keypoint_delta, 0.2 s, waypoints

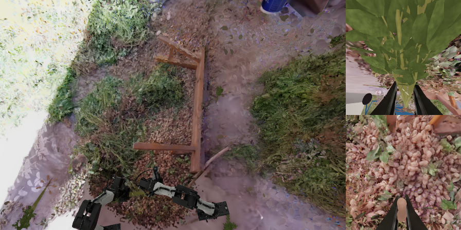R -116 1414 189, 5 88 47, 100 -5 -1, 12. L -306 1442 82, 42 91 0, -3 1 100, 31. Camera 1520, 0 89 45, 100 0 0

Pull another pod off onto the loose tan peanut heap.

R570493521446450550436455564 L501500501499500467497500529
